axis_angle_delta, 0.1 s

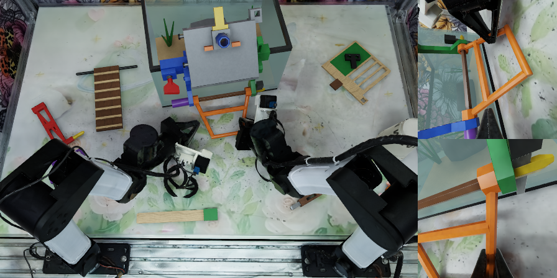R 348 -75 27, 78 33 -54, 13 -91 -38, 10. L 325 54 60, 67 -67 -33, -31 14 -94, 0. Camera -1 3 844, 34 2 -94, 1 -100 -2

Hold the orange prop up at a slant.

right position: -0.5 0.0 1.4; rotation: 0.21 0.96 0.20 9.8; gripper: 0.8
left position: 0.0 0.0 0.0; rotation: 0.08 -0.30 0.95 0.1
